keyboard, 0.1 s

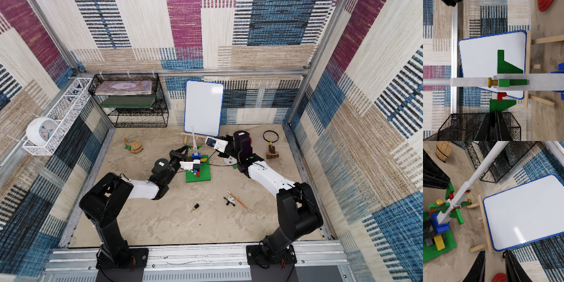R 13 683 548, -62 33 71, 37 -67 64, 20. L -131 728 539, 43 1 90, -2 100 0, 7. Camera 902, -1 78 62, 100 1 0

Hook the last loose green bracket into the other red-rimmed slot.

R> r2 x1 L> f2 l1 x7
